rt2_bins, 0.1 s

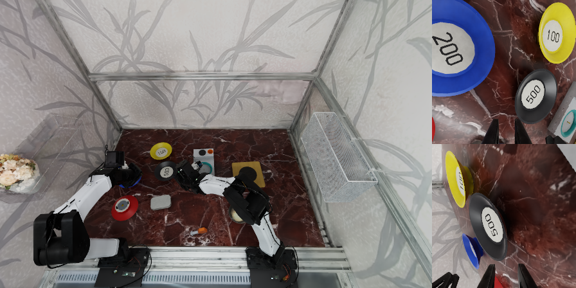R 349 119 67, 47 58 -66, -42 -51 -75, 26. L 336 298 109, 50 -15 -86, 61 -65 46, 15. Camera -107 -85 905, 63 1 -78, 1 -100 -1

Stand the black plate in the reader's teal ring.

0 128 128 128 128 128 128 187 125 129 129 131 129 129 214
